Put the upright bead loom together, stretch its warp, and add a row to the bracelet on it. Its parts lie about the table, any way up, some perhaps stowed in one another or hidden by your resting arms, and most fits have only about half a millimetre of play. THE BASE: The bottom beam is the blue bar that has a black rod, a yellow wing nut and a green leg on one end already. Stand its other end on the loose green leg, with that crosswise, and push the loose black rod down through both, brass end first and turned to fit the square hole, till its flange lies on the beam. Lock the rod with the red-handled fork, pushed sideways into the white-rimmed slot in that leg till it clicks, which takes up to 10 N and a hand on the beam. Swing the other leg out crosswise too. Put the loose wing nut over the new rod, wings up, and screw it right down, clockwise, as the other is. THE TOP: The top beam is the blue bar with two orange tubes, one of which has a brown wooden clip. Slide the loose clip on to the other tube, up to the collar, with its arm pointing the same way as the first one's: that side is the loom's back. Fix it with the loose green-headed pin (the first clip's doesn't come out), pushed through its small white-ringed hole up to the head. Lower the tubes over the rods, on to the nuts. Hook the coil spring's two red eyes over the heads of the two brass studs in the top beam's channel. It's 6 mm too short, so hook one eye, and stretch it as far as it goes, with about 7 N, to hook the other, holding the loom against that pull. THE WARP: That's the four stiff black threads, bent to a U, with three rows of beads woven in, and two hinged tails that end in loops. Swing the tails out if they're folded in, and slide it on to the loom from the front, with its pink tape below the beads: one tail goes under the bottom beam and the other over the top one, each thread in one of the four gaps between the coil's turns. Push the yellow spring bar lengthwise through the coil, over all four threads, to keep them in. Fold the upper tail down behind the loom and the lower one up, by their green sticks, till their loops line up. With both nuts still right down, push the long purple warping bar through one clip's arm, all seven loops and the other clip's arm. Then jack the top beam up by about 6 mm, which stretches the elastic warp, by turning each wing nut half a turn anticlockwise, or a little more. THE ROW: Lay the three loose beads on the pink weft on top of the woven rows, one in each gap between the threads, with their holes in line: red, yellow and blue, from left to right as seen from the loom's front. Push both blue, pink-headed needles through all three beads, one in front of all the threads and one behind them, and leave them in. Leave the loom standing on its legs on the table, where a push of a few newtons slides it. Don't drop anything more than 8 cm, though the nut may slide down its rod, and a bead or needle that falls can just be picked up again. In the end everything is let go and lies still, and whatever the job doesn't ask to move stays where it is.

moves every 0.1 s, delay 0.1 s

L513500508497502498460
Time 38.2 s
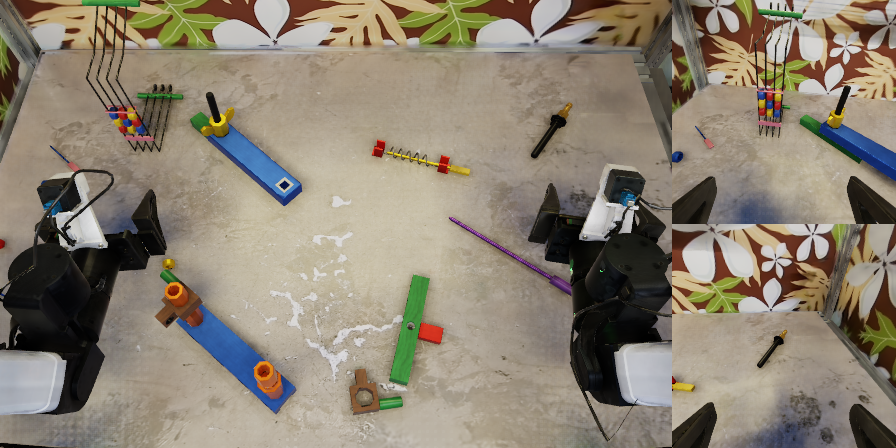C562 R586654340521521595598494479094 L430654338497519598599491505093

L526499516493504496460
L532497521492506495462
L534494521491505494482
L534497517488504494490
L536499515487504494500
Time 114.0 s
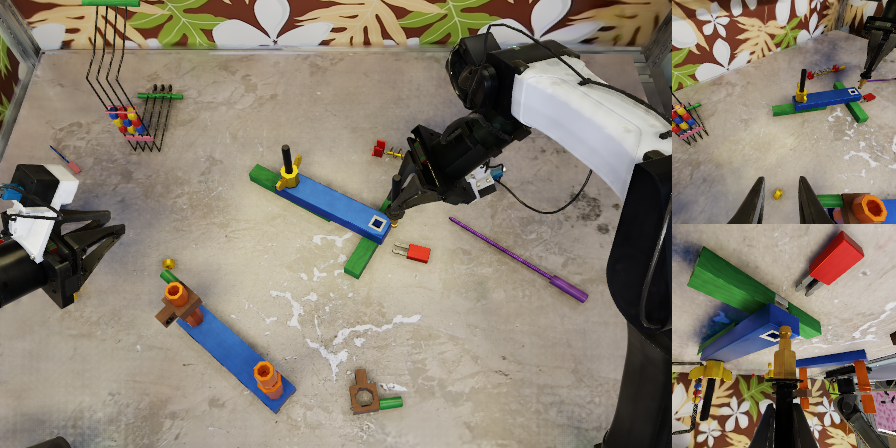C562 R521658338436574481527498404012 L439639319559542570576500436024

R484493507502500506490
R483494507503500507490
R484494506504499507490
R484494506505498507490
R484494506505497507490
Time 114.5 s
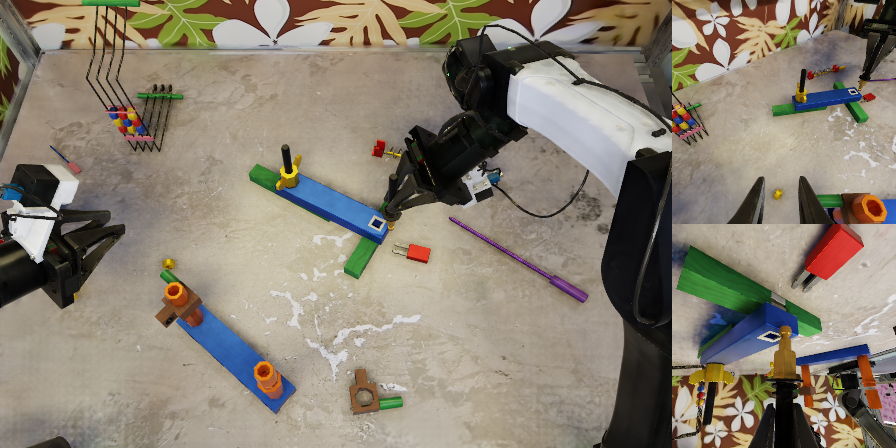C562 R520658338435573479524494403012 L439639319559542570576500436024

R485494506506497507490
R485494506506497506490
R486494507506497506490
R487494507506498505490
R491495507506498504490
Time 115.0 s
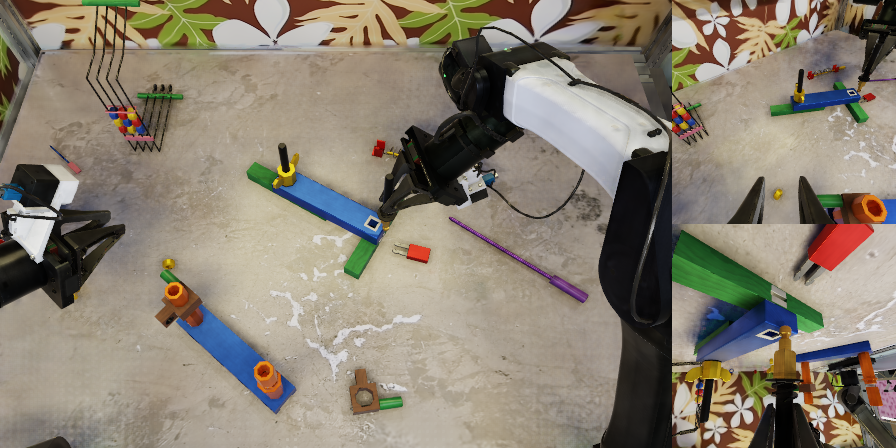C562 R518658338433571479525495403012 L439639319559542570576500436024

R497496505504499502490
R503496503
R506497501
R506497500
R505499498
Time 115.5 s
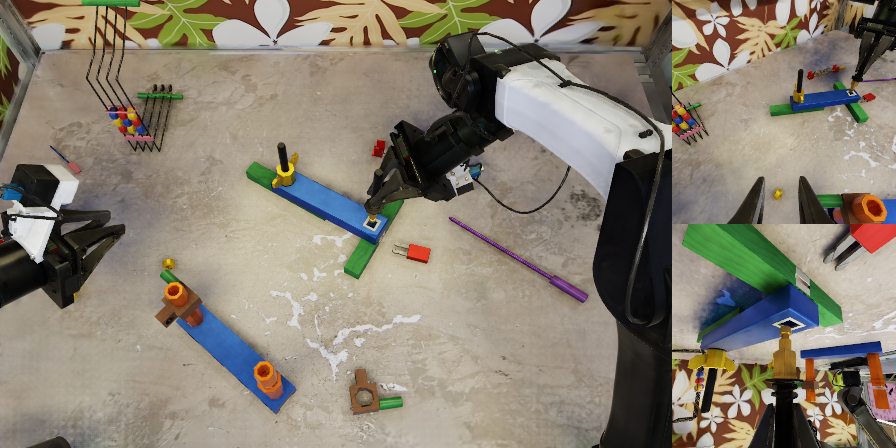C562 R514657339431570481528502404012 L439639319559542570576500436024

R504499498
R504499499
R502499499
R502499499
R501499500
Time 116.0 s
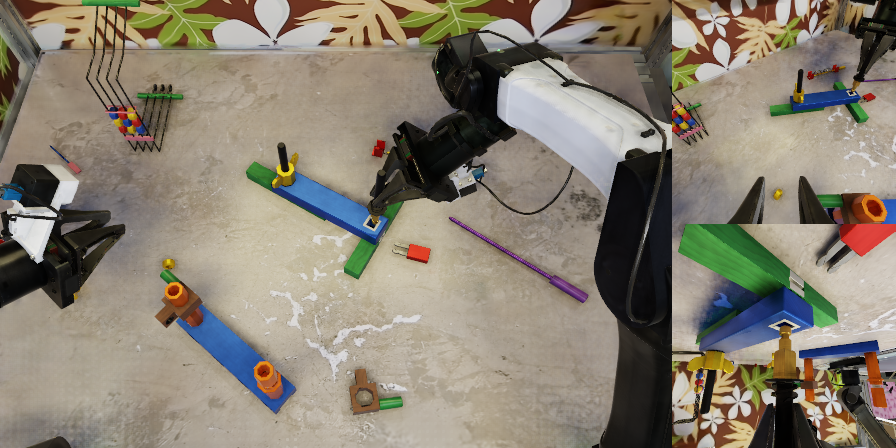C562 R515657339431570480527500404012 L439639319559542570576500436024

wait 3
R500499500500500500490
R498499500500503500490
R495500500501506499490
R495500500501505500490
R497499500501504500490
R497498500
R497498499
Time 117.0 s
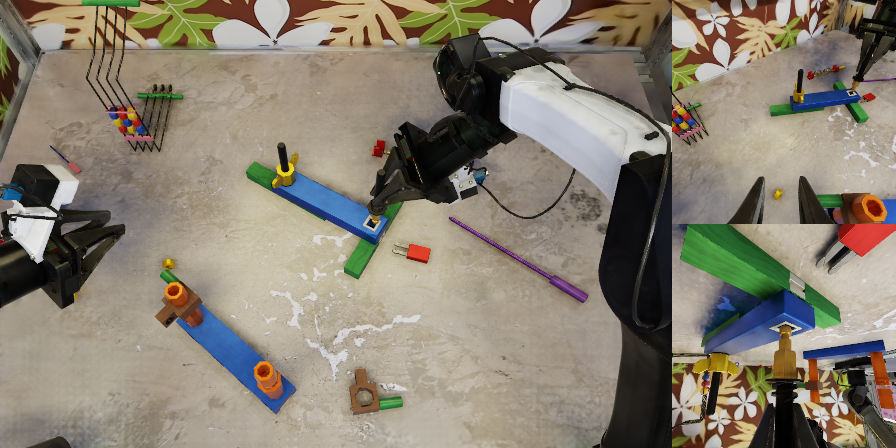C562 R515657340430570483523500403012 L439639319559542570576500436024

R497499498
R498498498
R498498498
R499499499
R499500499
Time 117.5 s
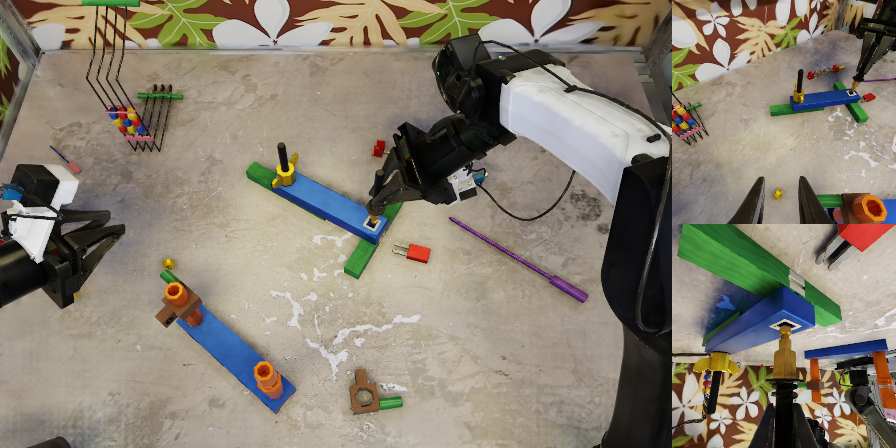C562 R515657339430570484522500403012 L439639319559542570576500436024

hold
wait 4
R499500500
R498501500
R498502500
R498501500
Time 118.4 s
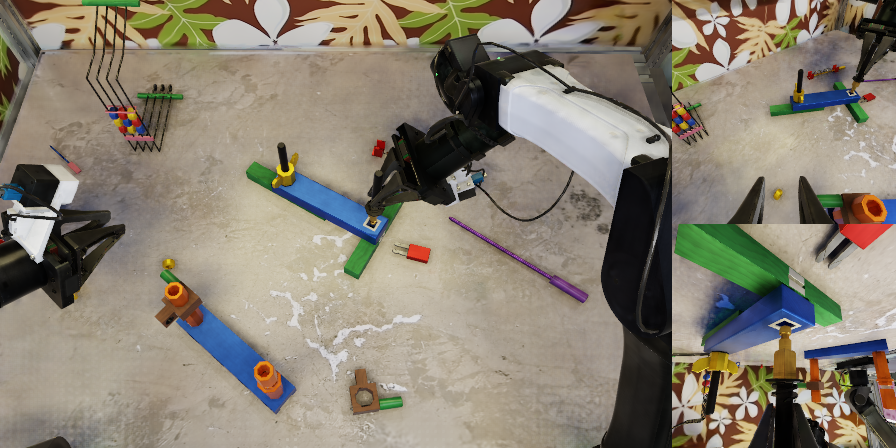C562 R514657339430570484523500403012 L439639319559542570576500436024

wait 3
R504491500
R508481499
R514474498
R520469498
R525475497
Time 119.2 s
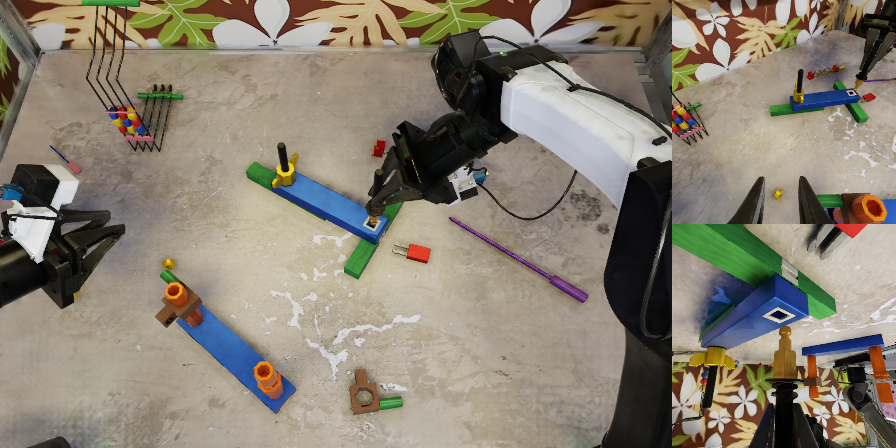C562 R515654338431570483523499403012 L439639319559542570576500436024

R527484496
R523492495
R518500493
R515504492
R513505493
